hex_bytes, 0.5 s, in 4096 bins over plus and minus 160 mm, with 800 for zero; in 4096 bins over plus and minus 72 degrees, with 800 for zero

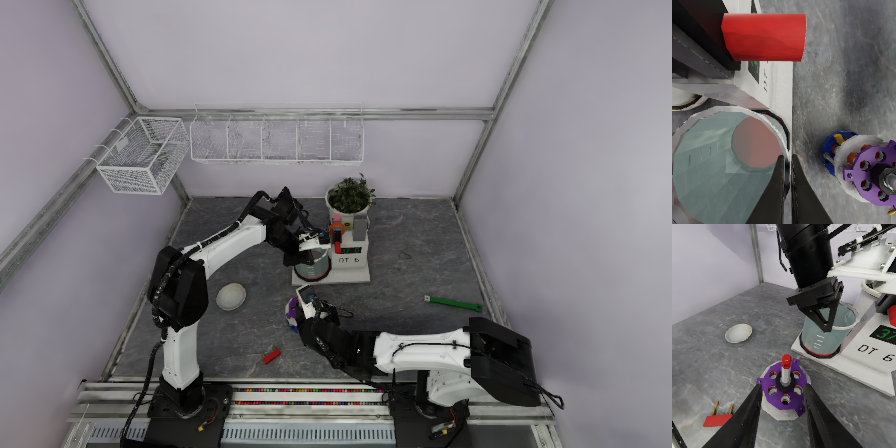R -79 721 325, -51 38 78, 84 1 54, 43. L -77 755 488, 50 86 3, 6 0 -100, 6. Camera 886, 0 77 64, 100 0 0

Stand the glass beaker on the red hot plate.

8008008008008008008907DB7DC85E800800800FFF
